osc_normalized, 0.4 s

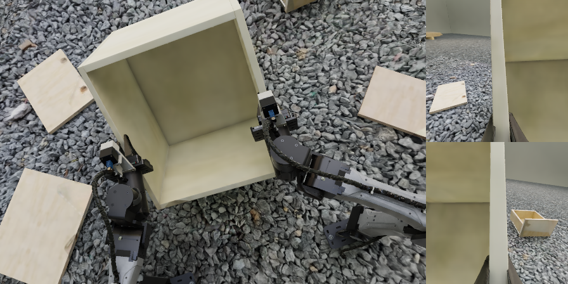R 331 -130 428, 100 -7 -5, -6 -99 11, 15. L 361 221 386, 100 -4 -4, -4 -100 7, 14. Camera -7 -4 1191, 34 2 -94, -30 -95 -13

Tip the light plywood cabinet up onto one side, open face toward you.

[0.165, -0.035, -0.011, -0.036, -0.015, 0.222, 1.00, -0.094, -0.040, -0.024, 0.033, 0.005, 0.235, 1.00]
